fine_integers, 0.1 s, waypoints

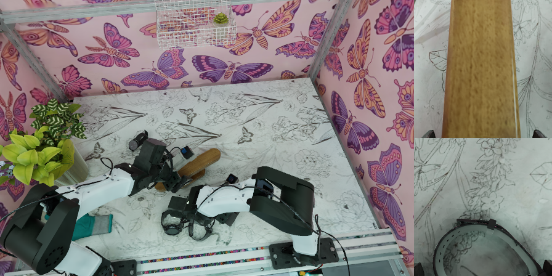R 188 -85 25, 44 -40 -80, -68 -73 -1, 92. L 286 42 71, 29 -60 -75, -90 -44 0, 71. Camera -87 -17 865, 54 -4 -84, -10 -99 -2
18797,-8495,2492,25963,-10245,8642,9240,28608,4154,7141,22323,-13915,8436,7055

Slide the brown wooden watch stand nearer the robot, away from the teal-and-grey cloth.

19246,-9275,1438,25776,-10134,8872,9240,28654,4237,7140,22300,-13979,8446,7004
